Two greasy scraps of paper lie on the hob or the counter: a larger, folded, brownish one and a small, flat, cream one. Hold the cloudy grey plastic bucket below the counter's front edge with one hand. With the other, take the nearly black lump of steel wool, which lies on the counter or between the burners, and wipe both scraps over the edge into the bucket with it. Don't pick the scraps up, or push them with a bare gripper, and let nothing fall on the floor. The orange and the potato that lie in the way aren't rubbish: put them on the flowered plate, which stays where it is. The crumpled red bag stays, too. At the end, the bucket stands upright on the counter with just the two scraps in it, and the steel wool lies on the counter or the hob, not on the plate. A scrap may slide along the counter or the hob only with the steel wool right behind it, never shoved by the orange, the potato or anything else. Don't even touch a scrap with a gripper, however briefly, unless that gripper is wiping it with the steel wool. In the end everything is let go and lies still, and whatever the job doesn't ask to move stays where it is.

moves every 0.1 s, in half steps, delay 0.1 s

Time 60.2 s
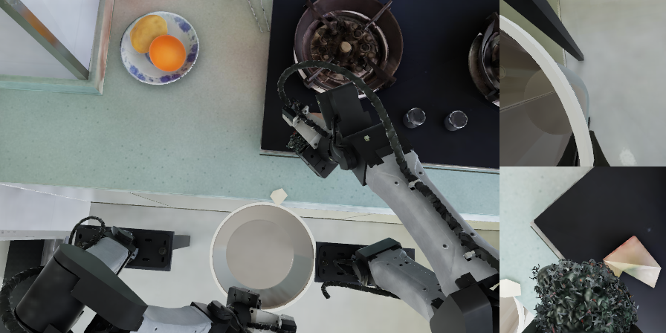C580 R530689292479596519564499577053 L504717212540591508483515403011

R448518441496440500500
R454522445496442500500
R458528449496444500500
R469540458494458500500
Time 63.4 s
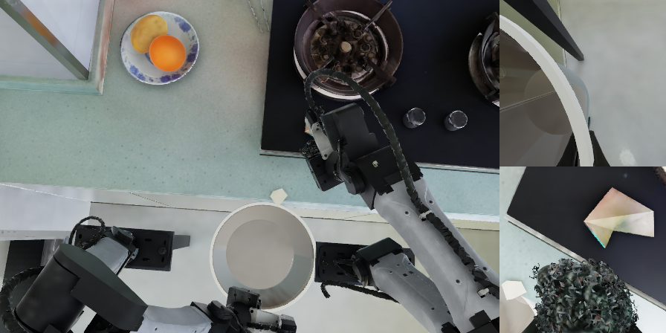C580 R539689288488596524590500543053 L504717212540591508483515403011

R539500543502528500500
R545500549504532500500
R548500553504534500500
R539500543504528500500
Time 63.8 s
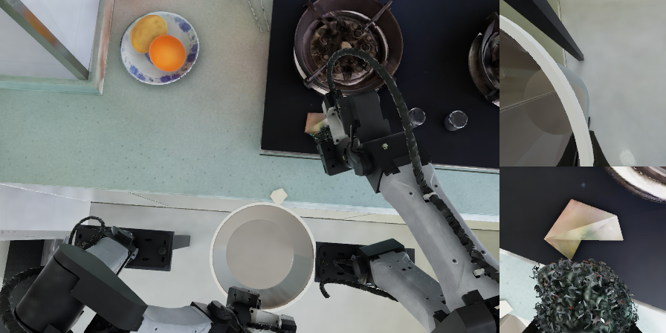C580 R546690295492596525597501525053 L504717212540591508483515403011

R547500549504532500500
R547498547504532498500
R543498543504530498500
R539500539504528498500
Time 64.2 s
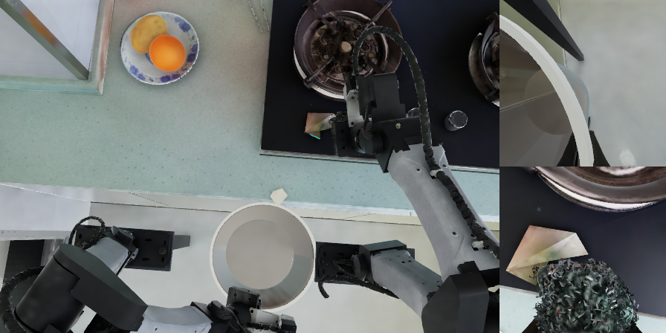C580 R554690303497596527600501508053 L504717212540591508483515403011

R532500532502524498500
R532500530502522498500
R530500528502518498500
R523498520502516498500
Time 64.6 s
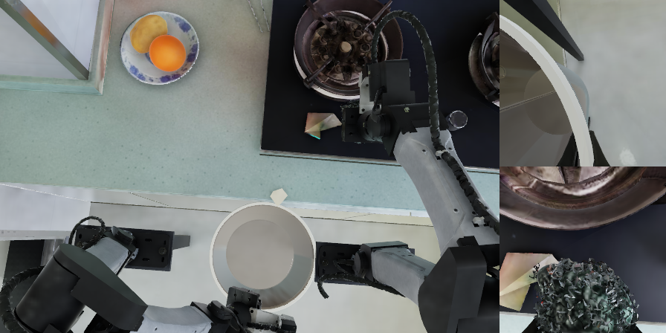C580 R558690307500596527600501496053 L504717212540591508483515403011

R517498515502510498500
R513498511502508498500
R515500511502508498500
R517500513500510498500
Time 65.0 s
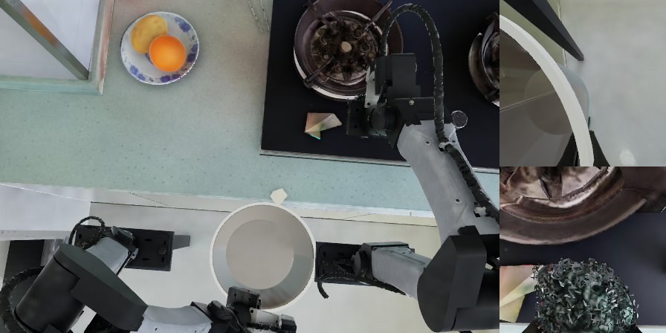C580 R560690309501596527600502491053 L504717212540591508483515403011

R517500515500510496500
R515500513502510496500
R510500505502506496500
R508500501
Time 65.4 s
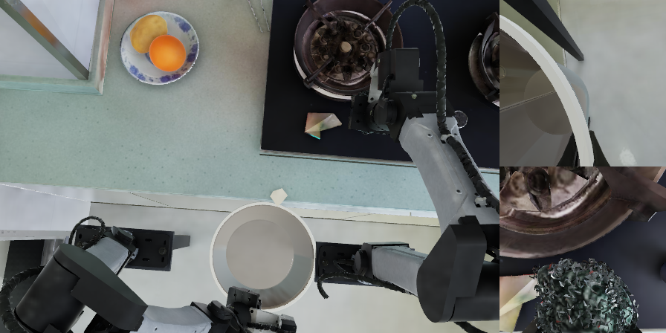C580 R562691312502596527599501487053 L504717212540591508483515403011

R506500500
R506500500
R506500498
R504500498
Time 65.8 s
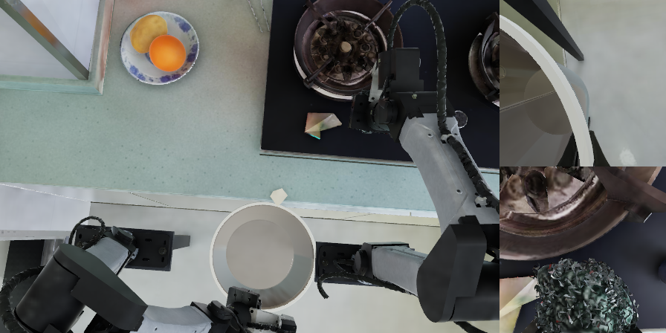C580 R562691312503596528599501486053 L504717212540591508483515403011

hold
hold
hold
hold
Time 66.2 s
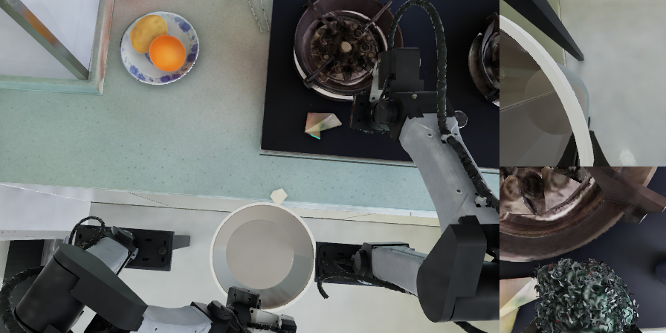C580 R563690312504596528599500486053 L504717212540591508483515403011

hold
R512510493
R523516488
R521516489
R513518489
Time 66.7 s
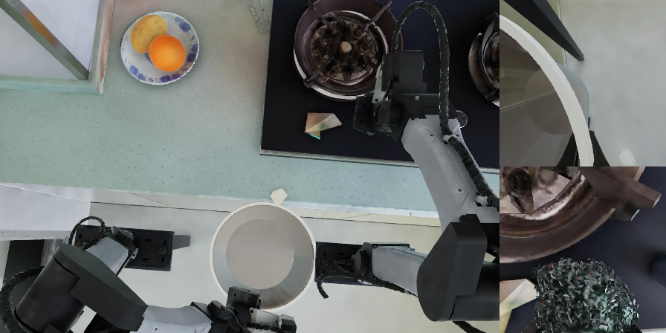C580 R566693310505596526599499483053 L504717212540591508483515403011

R506516496502494502500
R506518496502494502500
R506516496502494502500
R502516500502494502500
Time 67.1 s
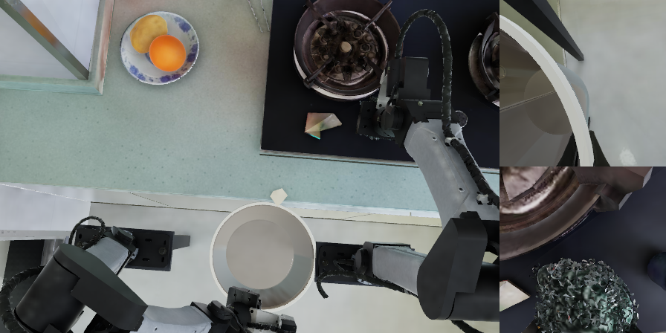C580 R568695309506596527599499483052 L504717212540591508483515403011

R498518500500494502500
R496520500500494504500
R496522498498494504500
R496522496498494504500
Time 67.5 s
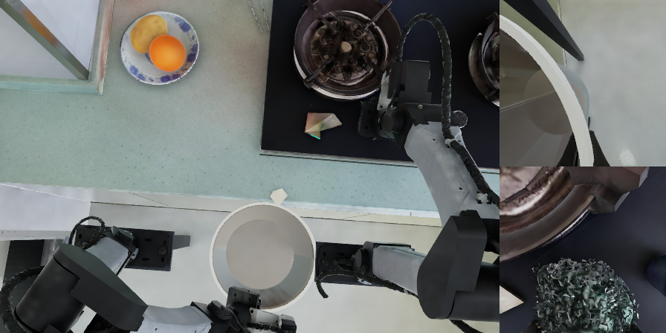C580 R569697310506596528599499483052 L504717212540591508483515403011

R494516496498494502500
R494512496498494502500
R494510496496496502500
R492510495496496504500
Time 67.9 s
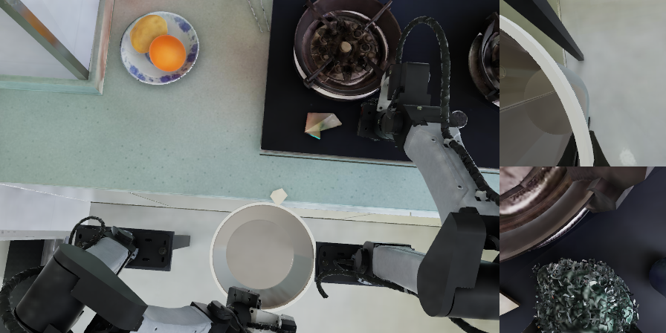C580 R569698310506596529599499484052 L504717212540591508483515403011

R492510495496496504500
R494508494496496502500
R496506496
R496504496
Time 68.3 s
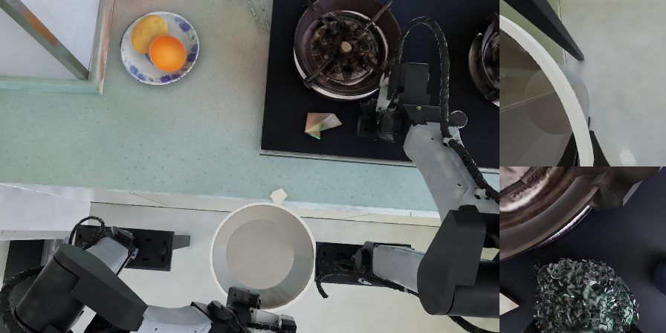C580 R569698310505596528599499485052 L504717212540591508483515403011

R498504498
hold
hold
hold
R500500498500500500524
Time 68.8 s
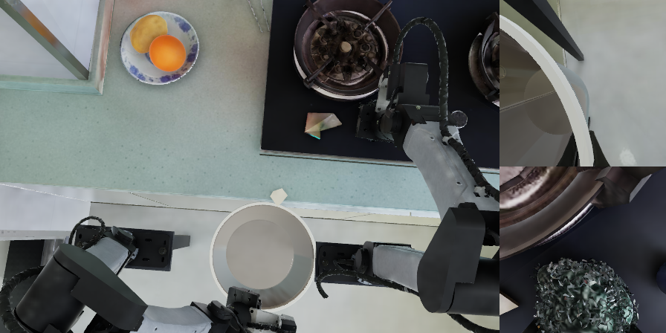C580 R568699309505596527599500485052 L504717212540591508483515403011

R500500498500500500524
R500500500500500500515
hold
hold
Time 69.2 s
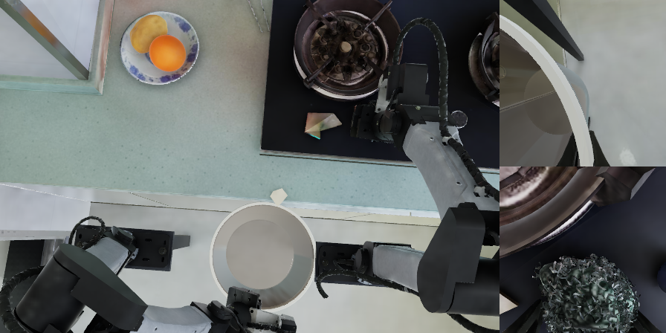C580 R568699309505596527599500485076 L504717212540591508483515403011

hold
R500494504
R503492508
R503492508
R501492508
R501492508
R501492508
R501492508
R501492508
R500492506
hold
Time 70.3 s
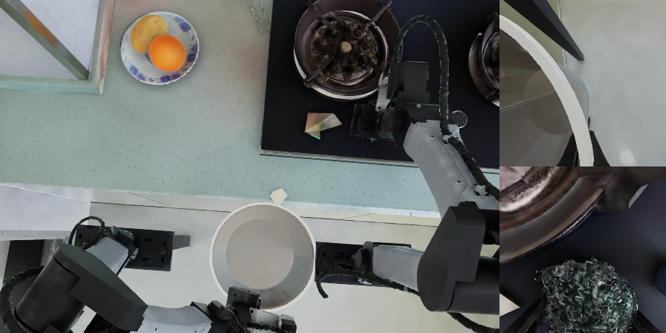C580 R568698310505596528599500485076 L504717212540591508483515403011

hold
hold
hold
hold
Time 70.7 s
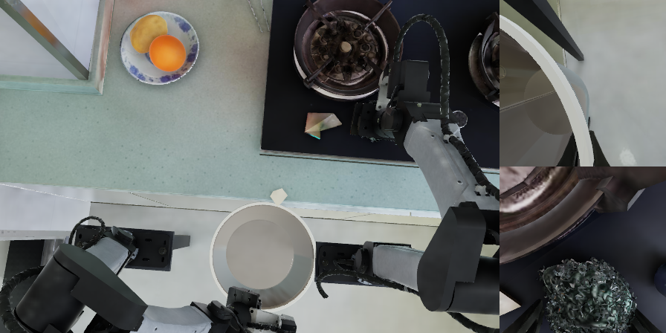C580 R568698310504596527599500485076 L504717212540591508483515403011

hold
R500500502502500500495
R500500502500500500495
R500500502500500500492
R500500502500500500492
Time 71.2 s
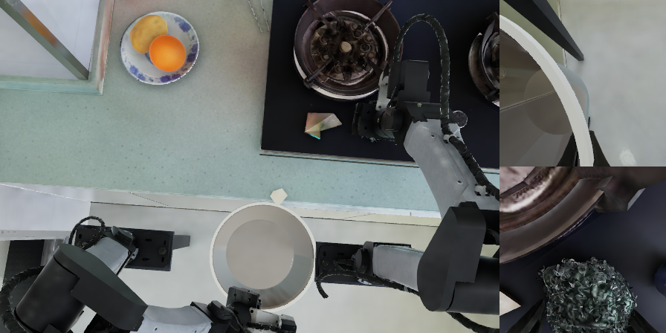C580 R568698310504596527599500485070 L504717212540591508483515403011

R500500500500500500492
R500500500502500500492
R500500500502500500492
R500500500500500500492
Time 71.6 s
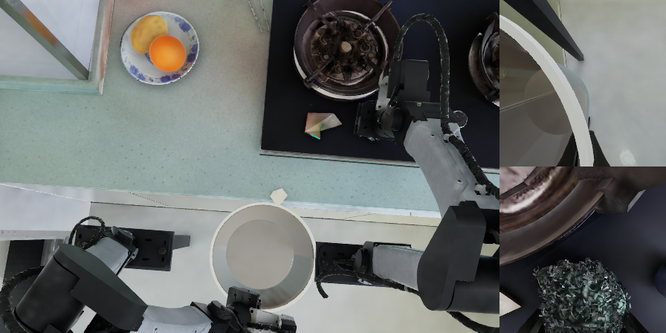C580 R568698310504596527599500485058 L504717212540591508483515403011

R500500500500500500492
R500500500500500500492
R500500500502500500492
R500500500500500500495
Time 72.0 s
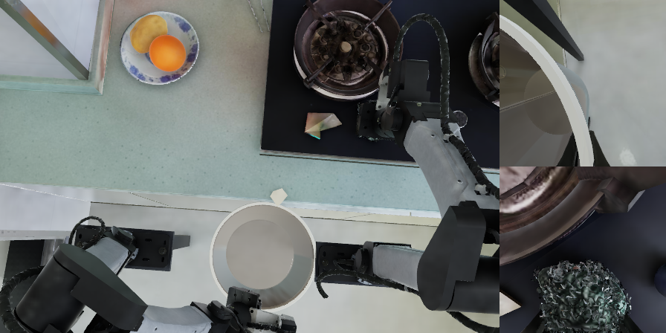C580 R568698310504596527599500485054 L504717212540591508483515403011

R500500500500500500495
R484500503500498500506
R470500506
R457500509
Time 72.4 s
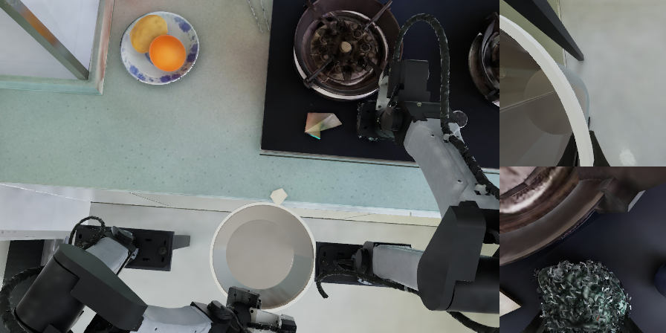C580 R567698310504596527599500487054 L504717212540591508483515403011

R449502512500500500500
R453502509500494500500
R460502507500486500500
R468502504500474498500
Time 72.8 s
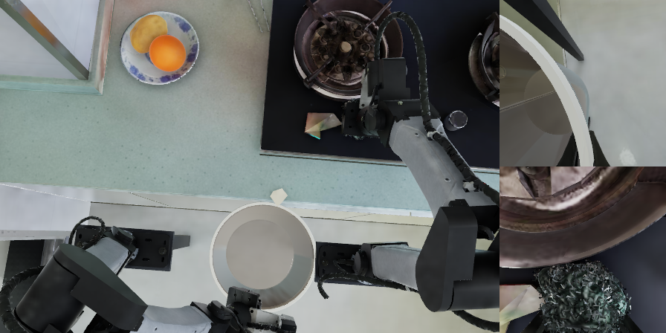C580 R559698311501596528600501493054 L504717212540591508483515403011

R470500502500464498500
R472500502500454498500
R472500500500448500500
R474500500500444500500
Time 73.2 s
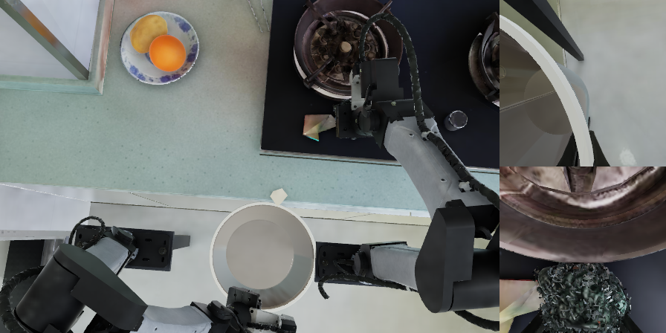C580 R556698311498596527599500510054 L504717212540591508483515403011

R474500498500442500500
R474500494500442502500
R473500492500442502500
R469502486498442502500
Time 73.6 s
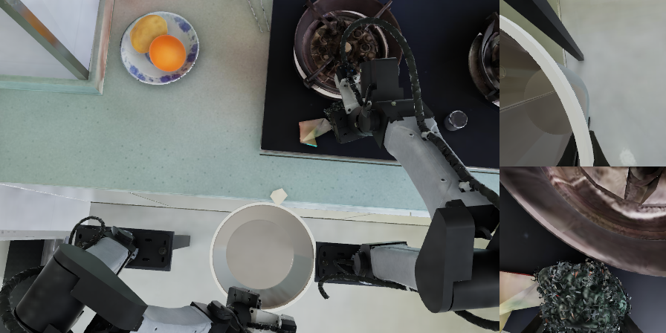C580 R552698311490596527593499537054 L504717212540591508483515403011

R467502482498442500500
R462502477496446500500
R458502471496448500500
R452502467496454502500
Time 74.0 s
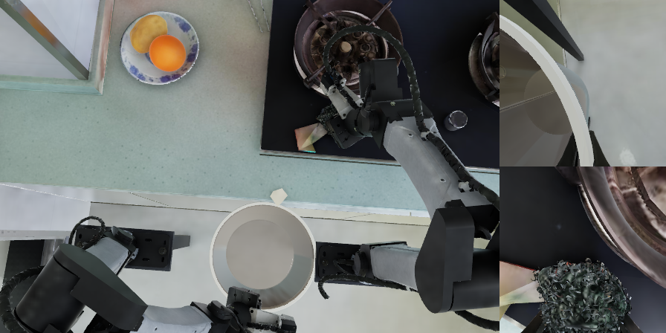C580 R548698309484596524581498559054 L504717212540591508483515403011

R451502463496460502500
R455502461494472502500
R461502461494480502500
R467500462494486502500
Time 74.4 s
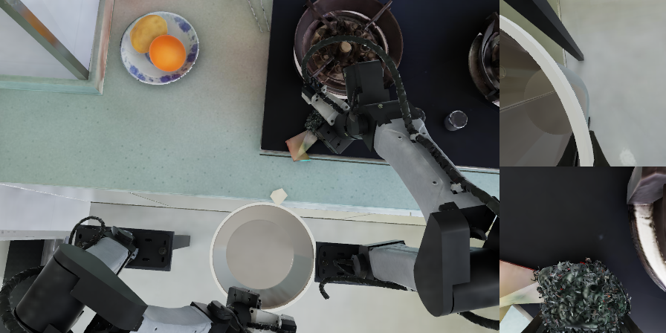C580 R541698307480596522570498572054 L504717212540591508483515403011

R476500466494492502500
R480502469494494502500
R482502469494496502500
R482502471494498502500
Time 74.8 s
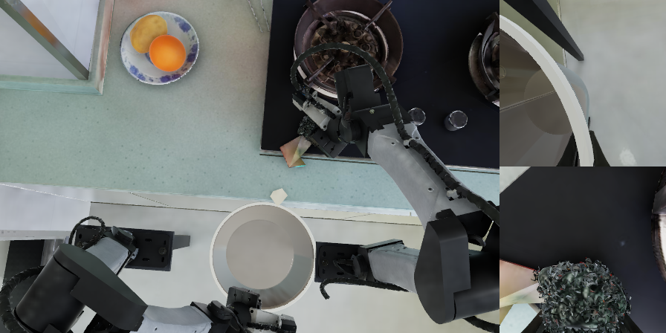C580 R538698305480596521566498575054 L504717212540591508483515403011

R480502471494498502500
R480500473
R486502475
R493500478
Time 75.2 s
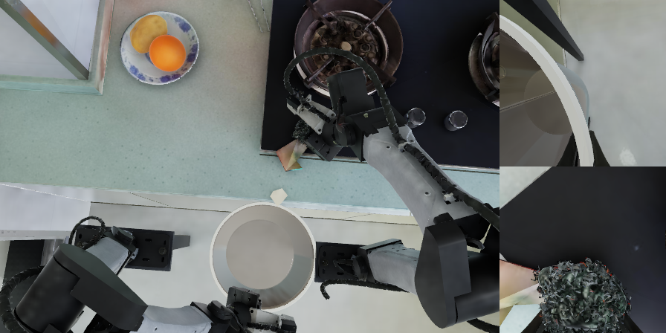C580 R535698303479596520565499576054 L504717212540591508483515403011

R499502482494504500500
R499500482
R499500482
R499500484
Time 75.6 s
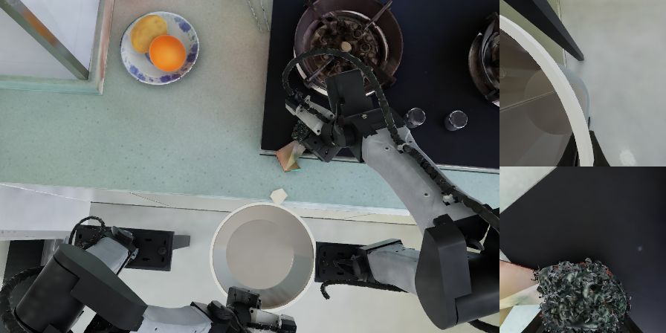C580 R535698303479596520565499576054 L504717212540591508483515403011

R499502486
R499502488
R499502492
R500500496
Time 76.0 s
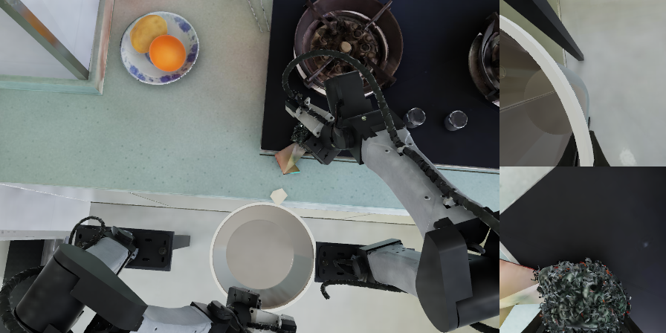C580 R535698301479596518566500575054 L504717212540591508483515403011

hold
hold
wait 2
R512488503
R524476504
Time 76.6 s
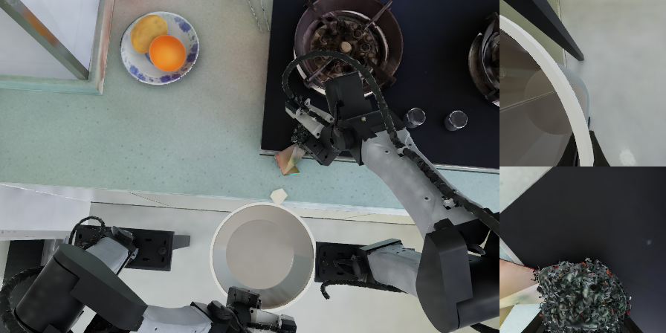C580 R535698300479596518566501575054 L504717212540591508483515403011

R526474500502508500500
R524474500504516500500
R518480493504530502500
R519492485502542500500
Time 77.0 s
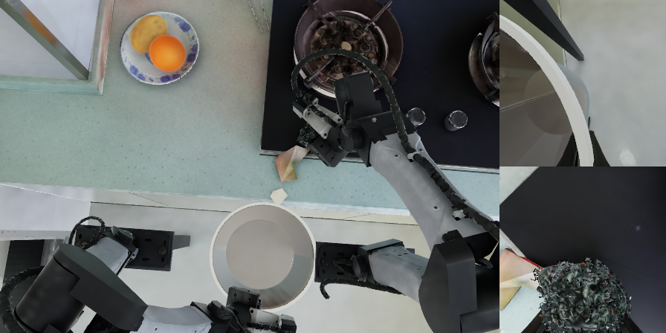C580 R538695300479596520571501571054 L504717212540591508483515403011

R522502476500552498500
R522504476500556498500
R523504478502558496500
R523502480502560496500
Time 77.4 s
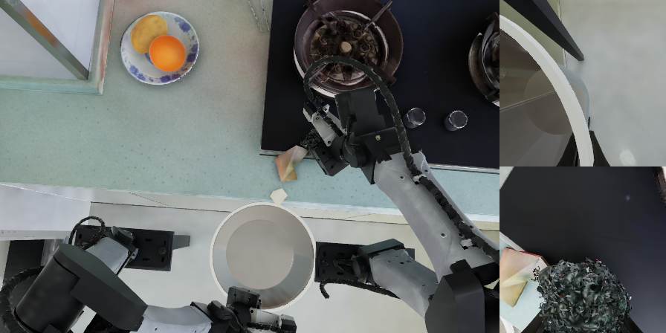C580 R541695294484596522585502552054 L504717212540591508483515403011

R525500482502562496500
R527502480502562498500
R525504480502564496500
R525506478502562496500
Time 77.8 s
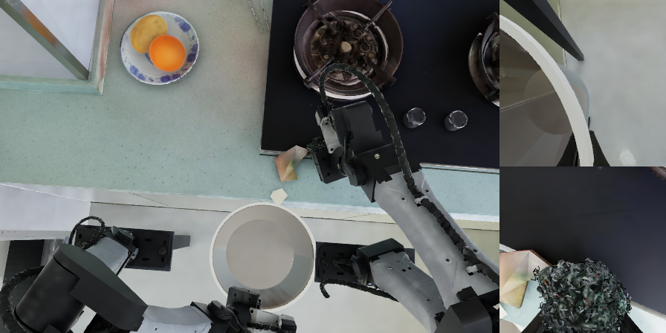C580 R543695289490596525596502527054 L504717212540591508483515403011

R519510481504554496500
R517512485504546496500
R515512489504538496500
R512508497504528496500
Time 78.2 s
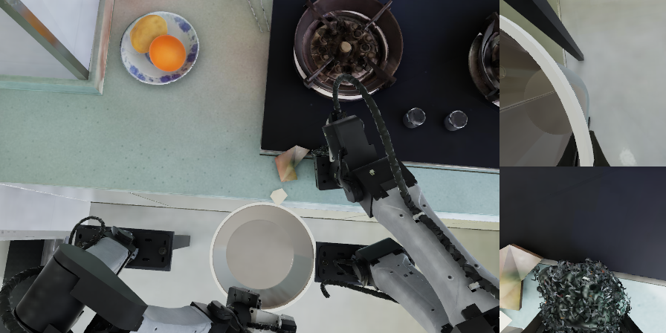C580 R544697285496597525600502506054 L504717212540591508483515403011

R510508499506522496500
R506508502506518496500
R506510502506516496500
R504510504508516495500
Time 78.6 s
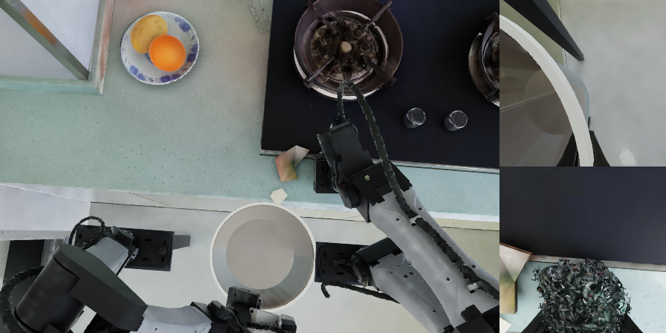C580 R544699282499597524600502498054 L504717212540591508483515403011

R505508508508512495500
R505502512510510495500
R505498518510508495500
R505496518510504495500
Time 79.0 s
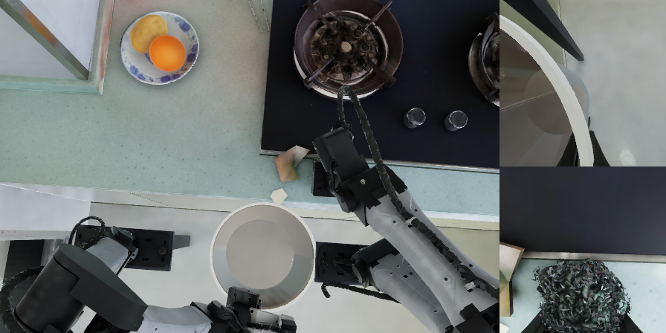C580 R544701281500597524600502494054 L504717212540591508483515403011

R505496518508504495500
R505496518508502495500
R505498516508502495500
R503498512
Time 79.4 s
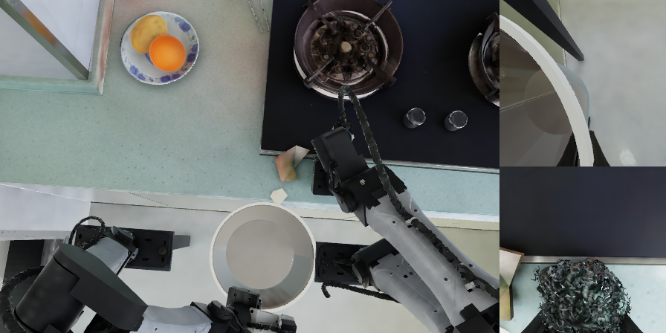C580 R544700283501596527600500493053 L504717212540591508483515403011

R502500506
hold
hold
hold
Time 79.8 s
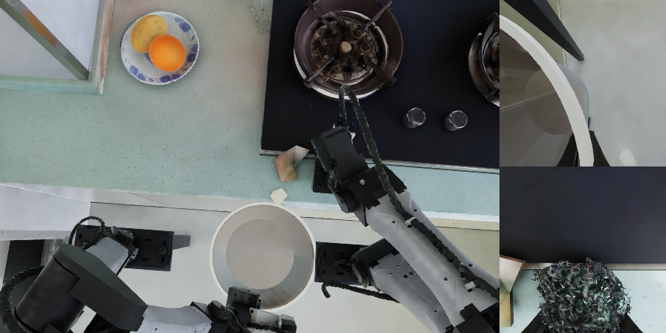C580 R544700284503596529600500493053 L504717212540591508483515403011

hold
R492502499498506500500
R486502499498514500500
R476500502498526502500
R468492508502538502500
